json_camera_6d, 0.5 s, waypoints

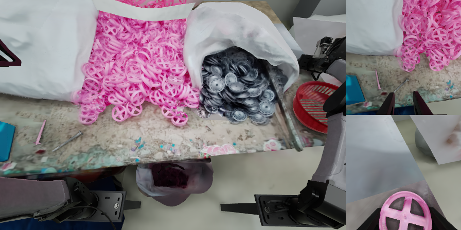R 690 -273 763, 27 -38 89, 95 27 -17, 64. L -379 -124 334, 3 5 100, 100 1 -3, 27. Camera 522, 0 -53 -85
{"right": {"position": [0.690, -0.273, 0.763], "rotation": [0.177, -0.885, -0.432, 0.947, 0.273, -0.171], "gripper": 0.064}, "left": {"position": [-0.379, -0.124, 0.334], "rotation": [0.012, -0.999, 0.052, 0.999, 0.010, -0.032], "gripper": 0.027}}

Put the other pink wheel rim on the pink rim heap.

{"right": {"position": [0.683, -0.286, 0.718], "rotation": [0.171, -0.880, -0.443, 0.946, 0.272, -0.175], "gripper": 0.046}, "left": {"position": [-0.379, -0.124, 0.334], "rotation": [0.012, -0.998, 0.054, 0.999, 0.010, -0.032], "gripper": 0.028}}
